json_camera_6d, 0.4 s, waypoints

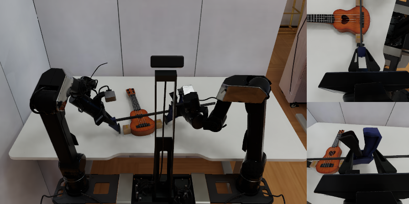R 107 0 1166, -28 -37 89, 96 -15 24, 52. L -167 79 1133, 63 51 58, 28 56 -78, 21. Camera 822, 0 -80 -60
{"right": {"position": [0.107, 0.000, 1.166], "rotation": [-0.045, -0.918, -0.395, 0.959, -0.151, 0.241], "gripper": 0.052}, "left": {"position": [-0.167, 0.079, 1.133], "rotation": [0.725, -0.656, -0.211, 0.275, 0.557, -0.784], "gripper": 0.021}}

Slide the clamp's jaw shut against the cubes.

{"right": {"position": [0.107, 0.014, 1.176], "rotation": [-0.051, -0.920, -0.389, 0.960, -0.153, 0.236], "gripper": 0.012}, "left": {"position": [-0.166, 0.089, 1.141], "rotation": [0.721, -0.658, -0.217, 0.272, 0.558, -0.784], "gripper": 0.000}}
